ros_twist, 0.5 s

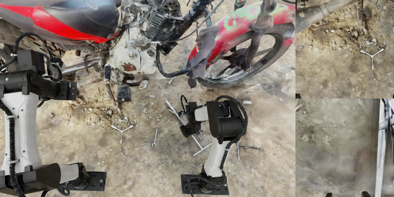R 279 -247 90, 1 2 -100, 43 -90 -2, 29. L 282 321 490, 48 -2 -88, -1 -100 2, 94. Camera -84 -5 1048, 53 0 -85, 3 -100 2

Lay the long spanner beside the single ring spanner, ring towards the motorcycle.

right_twist: {linear: {x: 0.010, y: -0.117, z: 0.000}, angular: {x: 0.04, y: -0.05, z: 0.40}}
right_gripper: {position: 0.030}
left_twist: {linear: {x: 0.000, y: 0.000, z: 0.000}, angular: {x: 0.00, y: 0.00, z: 0.00}}
left_gripper: {position: 0.094}
